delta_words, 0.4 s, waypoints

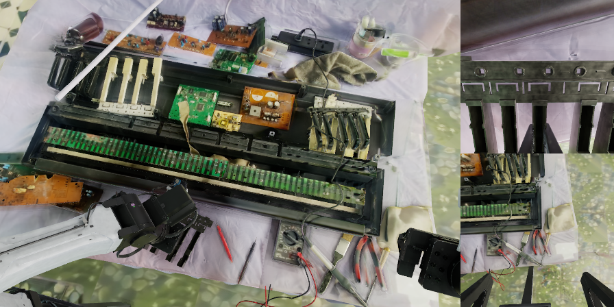R 308 508 68, 13 88 46, 97 -1 -26, 95. L -151 781 143, 4 99 12, 90 2 -43, 12. Camera 828, 0 92 40, 100 0 0

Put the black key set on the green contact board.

L left 55 up 79 away 89 tipaway 1 ccw 5 tipright 1 close 12
